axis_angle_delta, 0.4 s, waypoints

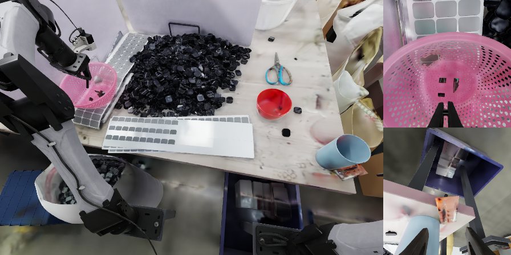R 226 -443 57, -9 29 -95, -93 -36 -2, 49. L 426 468 126, 13 2 -99, -19 -98 -5, 7. Camera 56 5 553, 43 13 -90, 13 -99 -8

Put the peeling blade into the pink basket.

right position: -0.1 0.8 -2.4; rotation: 0.72 0.54 0.43 3.0; gripper: 5.0
left position: 0.2 0.0 -5.5; rotation: -0.49 0.87 0.00 4.8; gripper: 0.2
